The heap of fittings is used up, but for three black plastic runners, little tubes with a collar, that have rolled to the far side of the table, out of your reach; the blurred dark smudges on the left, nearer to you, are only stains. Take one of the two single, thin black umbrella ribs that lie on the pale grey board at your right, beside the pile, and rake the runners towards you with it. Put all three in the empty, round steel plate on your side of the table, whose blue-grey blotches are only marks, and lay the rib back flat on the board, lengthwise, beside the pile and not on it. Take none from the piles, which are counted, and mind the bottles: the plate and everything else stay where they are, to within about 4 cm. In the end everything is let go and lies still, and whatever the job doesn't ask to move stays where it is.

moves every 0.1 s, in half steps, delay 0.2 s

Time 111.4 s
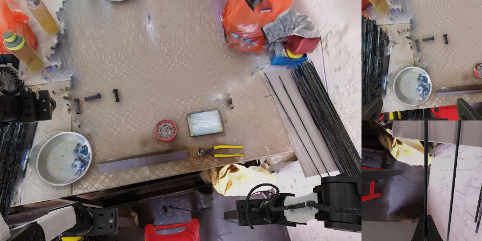C567 R621712266494594533596495529004 L403637320496587548600501506094

R485524505501510515496
R487518504501510515496
R489516502501510515497
R491514502501510515497
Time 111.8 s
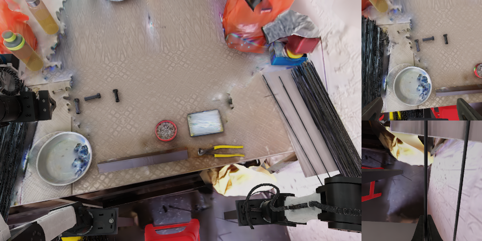C567 R621715266494594533596496529004 L403637320496587548600501506094

R491514504502510513497
R493512503502510513496
R493512503502510513497
R493508503500510510496
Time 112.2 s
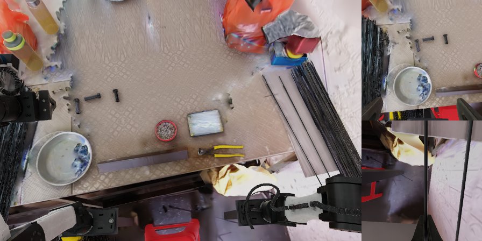C567 R620716266493594533596497529004 L403637320496587548600501506094

R498502502501508506497
hold
hold
hold
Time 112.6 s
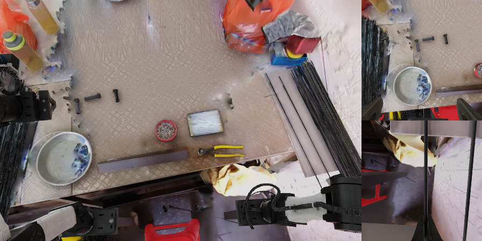C567 R619717266490594533597501525004 L403637320496587548600501506094

hold
hold
hold
R502498502500498500526
R502498502500498500526
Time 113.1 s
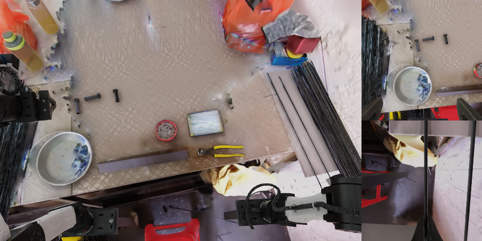C567 R619717266490594533597502524004 L403637320496587548600501506094

R502498500500500500519
hold
hold
hold
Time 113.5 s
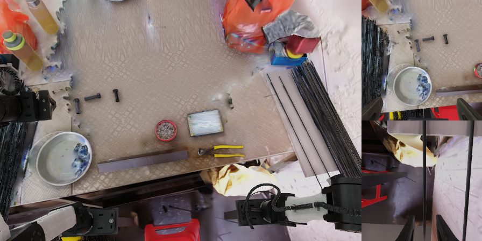C567 R620717266490594533597502524029 L403637320496587548600501506094

R487490502501500504500 L491508527508494502500
R479480504502500511500 L479514553516488503500
R476468506502500511500 L473542574516484503488
R477456504502500509500 L471560586516482503488
R477446504500500508500 L473582593512482502484
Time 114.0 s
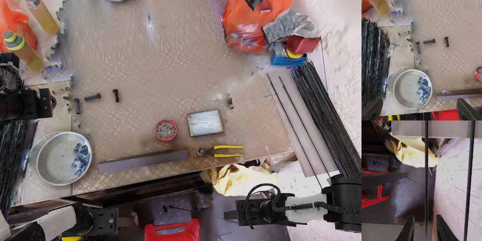C567 R619716266488593534597504524029 L402639323495586550600501508092

R479438504501500506500 L472596598510482502490
R476428507501502506505 L474604601510482500485
R471424511501502506505 L472604598510480500490
R471424513502502502507 L475606595508482500485
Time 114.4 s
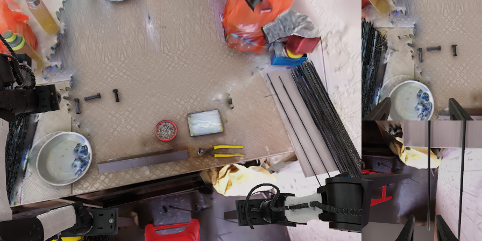C567 R618709267486593534597506524030 L399655334492586550599501514071

R475430513500500500505 L478606591506482501490
R486446509501498496505 L482602580502484500487
R498458508500498492500 L485598566500486500492
R499474506499498494500 L488582551498488500491
